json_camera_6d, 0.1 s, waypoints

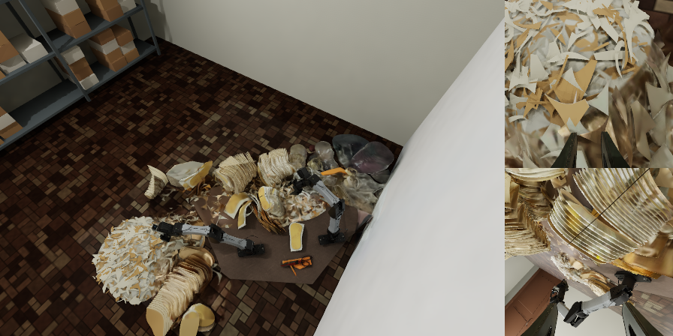R 266 163 1911, -69 42 58, 55 83 6, 61. L -637 485 1848, -64 37 68, 24 -74 62, 24. Camera 1973, 0 -55 -83
{"right": {"position": [0.266, 0.163, 1.911], "rotation": [0.459, -0.367, 0.809, 0.554, 0.830, 0.062], "gripper": 0.061}, "left": {"position": [-0.637, 0.485, 1.848], "rotation": [-0.733, -0.559, -0.387, 0.238, -0.744, 0.625], "gripper": 0.024}}

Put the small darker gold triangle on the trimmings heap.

{"right": {"position": [0.265, 0.163, 1.911], "rotation": [0.460, -0.369, 0.807, 0.554, 0.830, 0.064], "gripper": 0.062}, "left": {"position": [-0.639, 0.485, 1.845], "rotation": [-0.729, -0.562, -0.390, 0.235, -0.741, 0.629], "gripper": 0.018}}
